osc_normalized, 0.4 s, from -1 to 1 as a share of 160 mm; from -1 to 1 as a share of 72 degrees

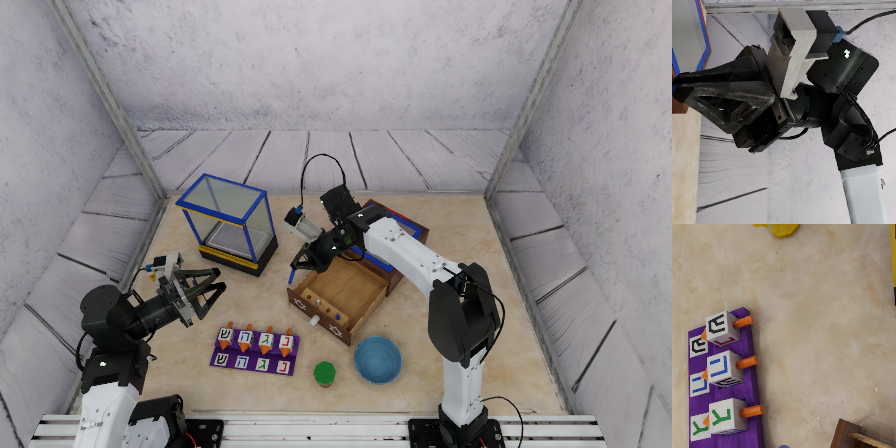R 322 49 194, -5 77 -63, 89 -26 -39, 8. L 222 190 284, 59 -81 -2, 0 -2 100, 50. Camera -141 -46 879, 65 0 -76, 0 -100 0

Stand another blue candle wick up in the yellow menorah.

[-0.056, 0.142, 0.073, 0.205, 0.379, -0.185, 0.95, 0.000, 0.000, 0.000, 0.000, 0.000, 0.000, -0.07]
